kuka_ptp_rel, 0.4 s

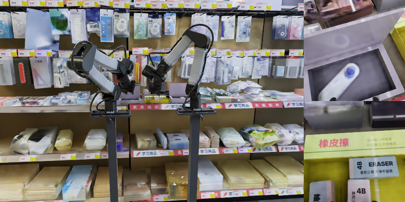R joints 60 80 33 -15 39 54, 230 -42 50, 72 -1 -69, -5 -100 -3, 36. L joints -36 36 15 -23 -13 -12, 206 125 71, 69 -23 -68, -32 -95 0, 35. Camera -1194 157 329, 97 -12 -22, -12 -99 0

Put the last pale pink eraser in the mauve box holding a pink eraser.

R: PTP_REL {A1 -0.35, A2 1.69, A3 -0.28, A4 0.31, A5 -0.43, A6 -0.20}
R: GRIP(36.5)
L: PTP_REL {A1 0.24, A2 -0.02, A3 -0.02, A4 0.04, A5 0.17, A6 0.17}
L: GRIP(36.0)
